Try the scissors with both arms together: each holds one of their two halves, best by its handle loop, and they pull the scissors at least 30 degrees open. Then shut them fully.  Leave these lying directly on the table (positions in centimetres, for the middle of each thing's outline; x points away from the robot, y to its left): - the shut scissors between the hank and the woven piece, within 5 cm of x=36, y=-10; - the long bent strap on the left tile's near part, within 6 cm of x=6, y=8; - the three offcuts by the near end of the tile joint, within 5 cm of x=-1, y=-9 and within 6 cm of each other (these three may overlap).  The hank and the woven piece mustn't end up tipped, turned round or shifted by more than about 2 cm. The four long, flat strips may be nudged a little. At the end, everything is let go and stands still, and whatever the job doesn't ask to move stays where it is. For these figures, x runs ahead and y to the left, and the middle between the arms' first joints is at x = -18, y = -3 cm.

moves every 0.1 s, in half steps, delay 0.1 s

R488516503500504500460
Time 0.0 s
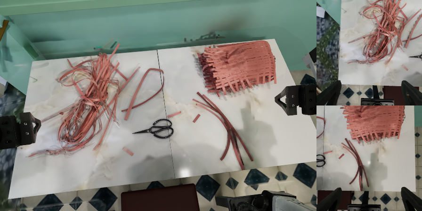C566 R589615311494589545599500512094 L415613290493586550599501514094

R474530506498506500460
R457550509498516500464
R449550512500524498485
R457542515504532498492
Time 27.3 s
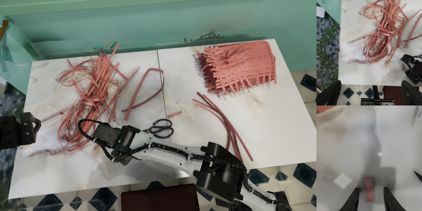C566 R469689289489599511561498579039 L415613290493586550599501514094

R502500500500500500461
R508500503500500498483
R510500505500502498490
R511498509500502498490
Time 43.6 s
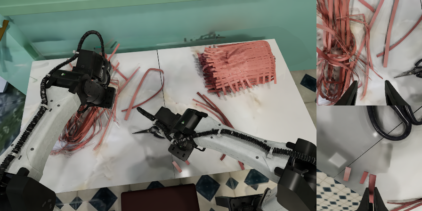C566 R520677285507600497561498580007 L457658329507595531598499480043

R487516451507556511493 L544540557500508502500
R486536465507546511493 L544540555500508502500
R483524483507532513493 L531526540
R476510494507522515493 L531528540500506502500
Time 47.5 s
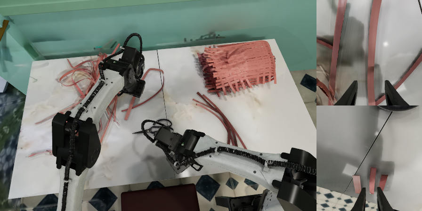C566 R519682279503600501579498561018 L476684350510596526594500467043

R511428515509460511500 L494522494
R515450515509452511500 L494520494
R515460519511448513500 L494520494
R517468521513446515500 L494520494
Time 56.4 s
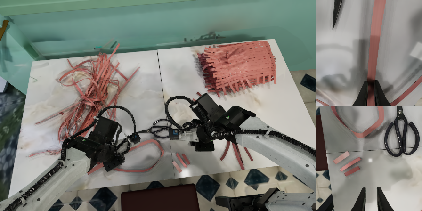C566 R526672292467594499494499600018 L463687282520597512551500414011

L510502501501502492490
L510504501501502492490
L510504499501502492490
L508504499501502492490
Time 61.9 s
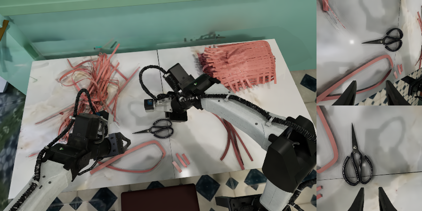C566 R504671319464593504494494600023 L471668292548581534582445514046

R492550499489500491500 L517480541518446477500
R492550499488500493500 L513478545520444477500
R496550496490500493500 L513474547523444480500
R494550496490500493500 L509474549523442480500
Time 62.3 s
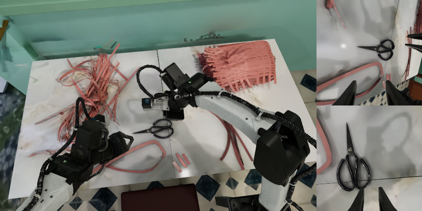C566 R503675320466594502494496600023 L474667294546574548571436530046

R497548492492500493500 L508470551525442480500
R496548494492500495500 L504468552529440480500
R496542496494500496500 L502466550525452486500
R496542494494500496500 L501464548523464490500
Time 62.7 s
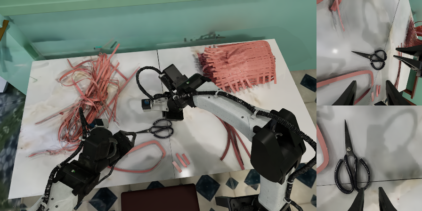C566 R503676320466594502494496600023 L476666297539568562559430540046

R499542490492500495500 L501464546519474493500
R501542490492500495500 L505468542516482495500
R501544488492500495500 L511468541514486497500
R501544486490500493500 L513466543514488497500
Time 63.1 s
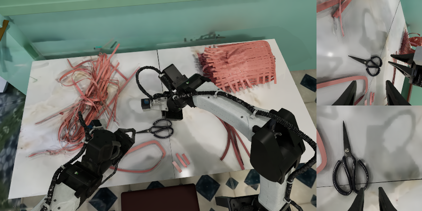C566 R502677321465594502494495600023 L475665300535566567554428543046

R503540486490500493500 L513464539516490497500
R505534486492502495500 L510468535514492497500
R505528486492502495500 L510472531514494497500
R505524488494502496500 L510474531514494499500
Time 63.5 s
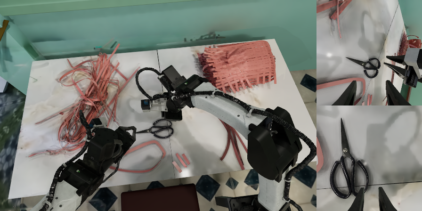C566 R503680321467594501495497600023 L476664301534565568553427543046

R503516492 L510474531514494499500
R501510492 L508474529514494499500
R500504494 L508474525512496497500
R498502496 L505480518510496499500
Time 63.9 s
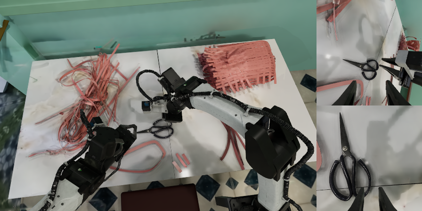C566 R503682320468595499496499600023 L477662304533563571552426541046

L503490510
L502498504
hold
hold
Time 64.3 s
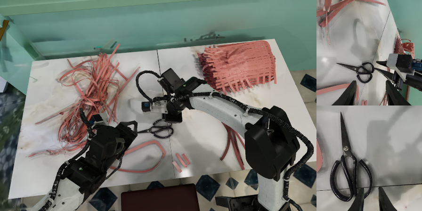C566 R503682319468595499495500600023 L477660305532560573552424540046

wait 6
R498508502
R496518500
R494524500
R496526498
R498522498
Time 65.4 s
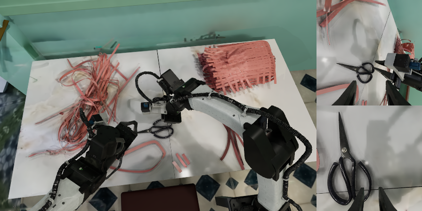C566 R502684320468595499495499600023 L477660305532560573552424540046

R500518498
R500516498
R500518498
R500520498
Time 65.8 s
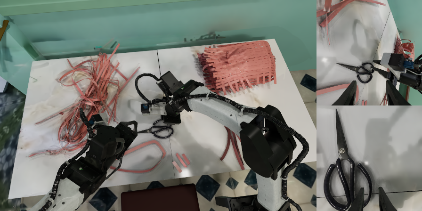C566 R502686320468595500495499600023 L477660305532560573552424540046

R500520498
R502516498
R502510498
R502506498
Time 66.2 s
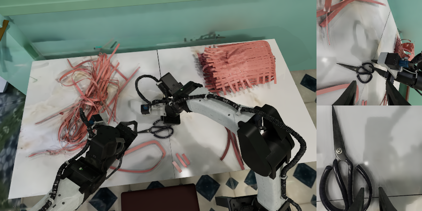C566 R502688320468595500495499600023 L477660305532560573552424540046

R502506498
R502506496
R502506496
R502504496
hold
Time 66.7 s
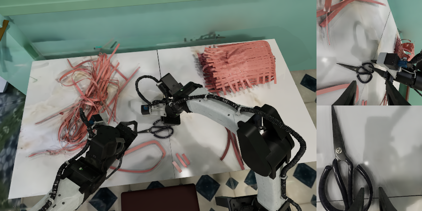C566 R502689319468595499495499600023 L477660305532560573552424540046

hold
hold
R500500500500502500477
R500500500500502500477
R500500500500502500492
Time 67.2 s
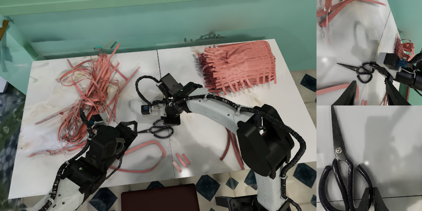C566 R502689319468595499496499600006 L477660305532560573552424540046

R500500500500500502494
R500500500500500500494
R500500500500500500494
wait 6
R500478500 L500496500
R500456500 L502494502
R500438502494510500494 L504490504
R499418508490518499494 L508486507
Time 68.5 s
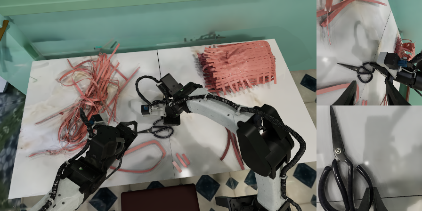C566 R503688319469595498497501600006 L477660305532561573552424540046

R497414514484530501494 L509482509
R499424516478538500494 L509482509
R507442513470544500494 L509480511
R509456509466548500494 L511480511
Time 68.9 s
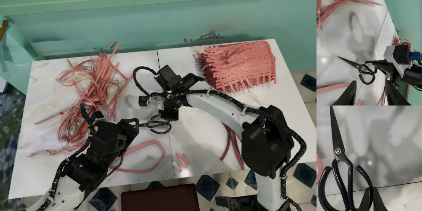C566 R500678322469595498511505599006 L479656307533560573552424539046

R515466511462550501494 L513478513
R515466515462550505494 L513476515
R513464519463550509494 L511476517
R509462521465550512494 L511476519
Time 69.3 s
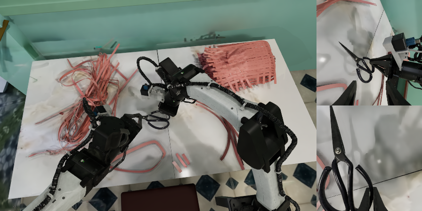C566 R502677325468594492534519592006 L482651310534560573552424539046

R507464521465548514494 L512482523
R502464522467548516494 L514486527
R502466524467548520494 L514494529
R502466526468548522494 L514498531
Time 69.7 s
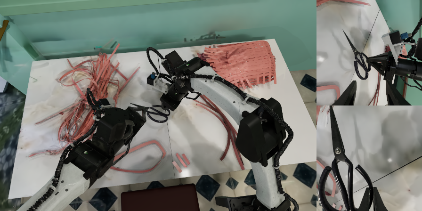C566 R503676329462592488553533578006 L486648314534560572552424539046

R500466528470548524494 L514504533
R498468534474548526494 L514508535
R496470534476548528494 L511514537
R495474536478548531494 L511514537
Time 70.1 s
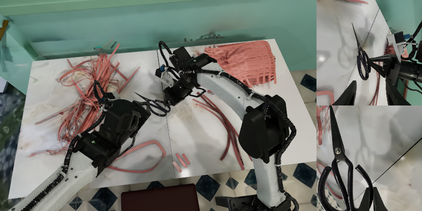C566 R505675332452587486567546558006 L489650319533562571553426541046

R495470538482546533494 L513512539
R493458546487544535494 L513508543506496496500
R489446541496530530494 L516508551508496495500
R487434535504518526494 L518510553510496495500
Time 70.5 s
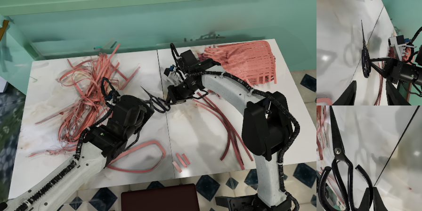C566 R507681335444582487575556535006 L491655323532565569554428543046

R486430527508508523494 L518508551510498495500
R489432519509504519494 L513500541510498495500
R493436516509502517494 L509494537510498495500
R493436514509502517494 L508492535510498495500
